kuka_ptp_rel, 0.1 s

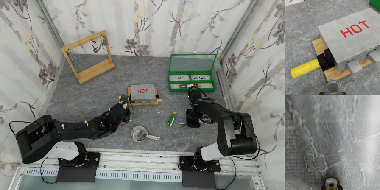R joints 7 85 41 -45 0 99, 215 -277 18, 1 0 -100, -100 4 -1, 11. L joints -54 76 24 21 -32 -13, 271 85 108, 85 -27 -45, -34 -93 -10, 18. Camera -149 -6 903, 53 0 -85, 3 -100 1

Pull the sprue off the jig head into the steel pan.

R: PTP_REL {A1 -0.02, A2 0.00, A3 0.07, A4 -0.14, A5 -0.02, A6 -0.04}
R: GRIP(0.0)
L: PTP_REL {A1 -2.12, A2 -0.67, A3 -0.14, A4 -1.67, A5 0.97, A6 -0.77}
L: GRIP(0.0)
